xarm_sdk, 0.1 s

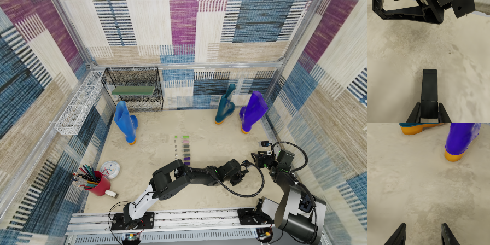R 295 -364 90, 81 19 -55, 23 -97 1, 40. L 202 -259 50, 27 -76 -60, -94 -35 2, 18. Camera -120 53 896, 64 -1 -77, -3 -100 -1
right.set_servo_cartesian([295.2, -363.6, 90.2, 179.4, -56.5, 13.6])
right.set_gripper_position(367)
left.set_servo_cartesian([201.6, -259.2, 50.0, 178.3, -53.4, -67.9])
left.set_gripper_position(165)

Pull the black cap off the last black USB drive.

right.set_servo_cartesian([279.1, -317.1, 76.1, 181.4, -56.0, 21.5])
left.set_servo_cartesian([222.7, -223.6, 70.6, 179.4, -55.7, -71.3])
left.set_gripper_position(35)
